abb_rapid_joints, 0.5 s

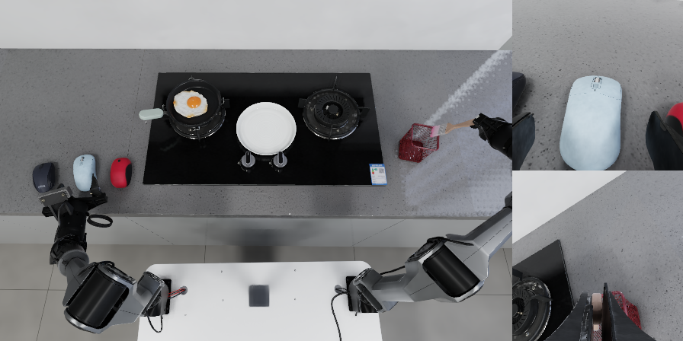R joints -52 93 -100 44 70 -23, 359 -519 243, 80 3 -60, -30 -84 -44, 5. L joints 58 80 -27 70 -43 -44, 283 493 62, 89 26 -39, 26 -97 -5, 79. Camera -3 4 893, 36 0 -93, -1 -100 -1
T_ROB_R: MoveAbsJ [-51.8,93.1,-99.5,44.0,70.3,-22.5], vmax, fine, tool0;
T_ROB_R: g_MoveTo 5.3;
T_ROB_L: MoveAbsJ [57.8,79.9,-27.1,69.6,-42.9,-43.8], vmax, fine, tool0;
T_ROB_L: g_MoveTo 79.2;

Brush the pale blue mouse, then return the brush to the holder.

T_ROB_R: MoveAbsJ [-51.7,94.0,-98.4,44.7,70.1,-23.8], vmax, fine, tool0;
T_ROB_R: g_MoveTo 0.0;
T_ROB_L: MoveAbsJ [57.8,79.5,-26.8,70.4,-43.2,-43.8], vmax, fine, tool0;
T_ROB_L: g_MoveTo 80.4;
